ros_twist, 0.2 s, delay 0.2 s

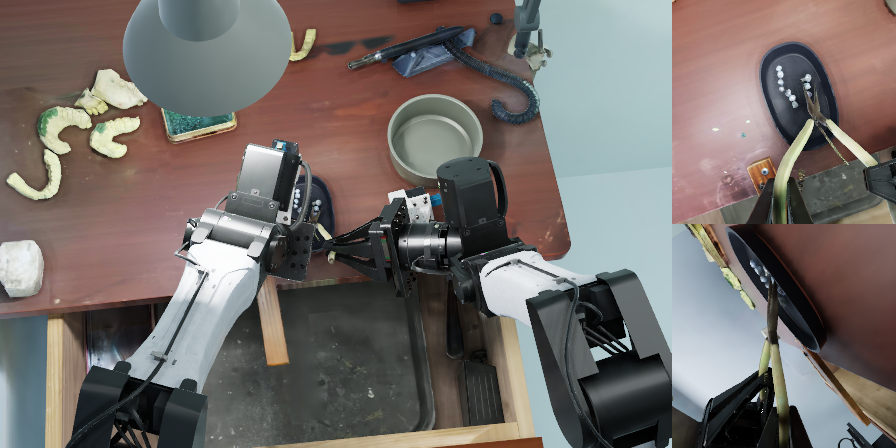R 411 -3 63, 23 90 -36, -61 -15 -77, 8. L 424 65 66, 36 -14 -92, -34 -94 1, 10. Camera 3 42 1119, 38 -4 -92, -11 -99 0

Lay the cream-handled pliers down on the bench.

right_twist: {linear: {x: -0.003, y: 0.002, z: -0.004}, angular: {x: 0.00, y: 0.00, z: 0.00}}
right_gripper: {position: 0.000}
left_twist: {linear: {x: 0.000, y: 0.001, z: -0.002}, angular: {x: 0.00, y: 0.00, z: 0.00}}
left_gripper: {position: 0.000}
